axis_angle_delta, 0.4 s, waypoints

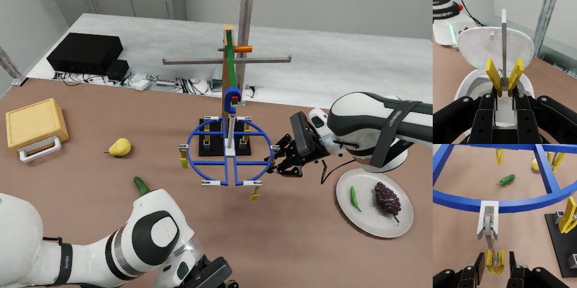R 522 -123 212, -11 70 -71, 99 16 0, 36. L 101 -54 186, -64 -63 -43, -71 71 2, 18. Camera 147 -15 839, 56 9 -82, 15 -99 0

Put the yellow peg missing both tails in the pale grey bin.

right position: 0.2 -0.1 0.0; rotation: 0.95 0.11 -0.28 0.1; gripper: 0.0
left position: 0.3 -2.0 -1.2; rotation: -0.76 -0.21 0.61 1.8; gripper: 0.0
